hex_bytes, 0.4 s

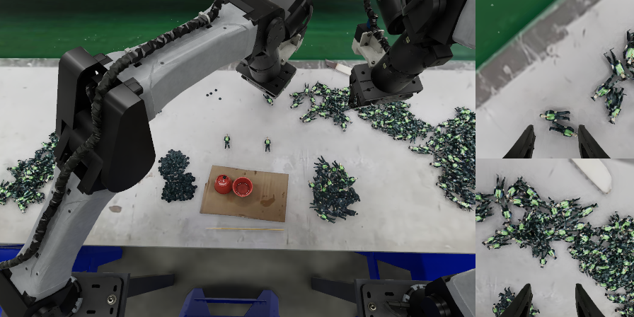R 236 467 298, -2 99 12, 98 0 18, 45. L 60 515 371, 18 96 23, 78 1 -63, 44. Camera 548, -2 93 36, 100 2 0

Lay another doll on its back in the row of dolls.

8008008008008008008337FE7F980480F806806836
